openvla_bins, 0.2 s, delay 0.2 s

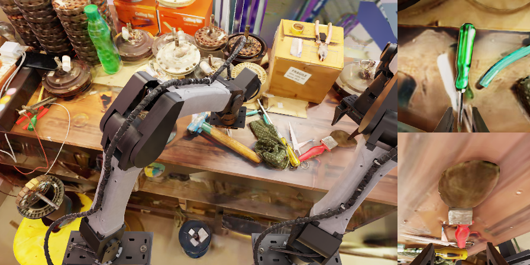R 421 -8 744, -22 64 74, 51 72 -48, 57. L 93 -30 810, 11 22 97, 98 11 -14, 22. Camera 686, 1 -55 -84

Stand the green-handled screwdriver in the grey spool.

128 128 128 128 128 128 159 128 128 128 128 129 127 60
